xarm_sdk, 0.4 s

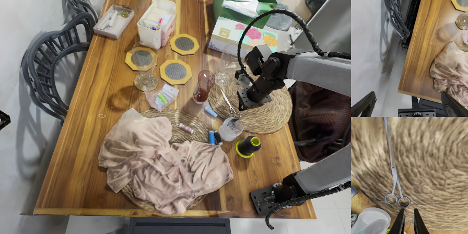R 309 -299 47, 3 1 -100, 2 -100 -1, 15. L 268 350 299, 45 -3 -89, -2 -100 2, 93. Camera 69 76 596, 42 -19 -89, -26 -96 9
right.set_servo_cartesian([309.1, -298.7, 47.4, -179.6, -1.9, 1.2])
right.set_gripper_position(137)
left.set_servo_cartesian([268.2, 349.9, 299.5, 178.9, -27.0, -0.9])
left.set_gripper_position(850)

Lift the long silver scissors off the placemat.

right.set_servo_cartesian([301.3, -298.0, 43.4, -179.9, 0.2, 0.7])
right.set_gripper_position(130)
